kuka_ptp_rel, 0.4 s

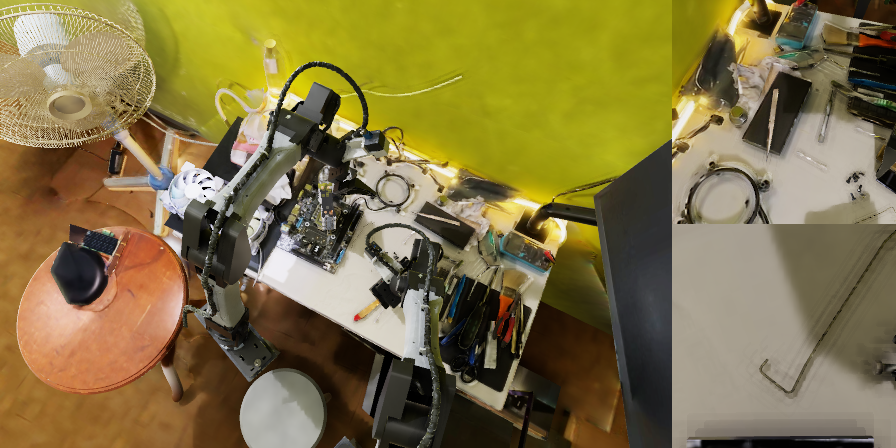R joints 32 123 85 -38 -20 -55, 353 67 18, 2 41 -91, 100 -2 1, 76. L joints 19 107 98 -56 53 60, 445 229 237, 50 -67 -55, -80 -60 0, 93. Camera 102 -20 1020, 24 26 -93, 73 -68 0

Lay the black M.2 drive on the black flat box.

R: PTP_REL {A1 -0.06, A2 -0.41, A3 0.37, A4 -0.36, A5 -0.31, A6 -0.04}
R: GRIP(72.5)
L: GRIP(93.2)
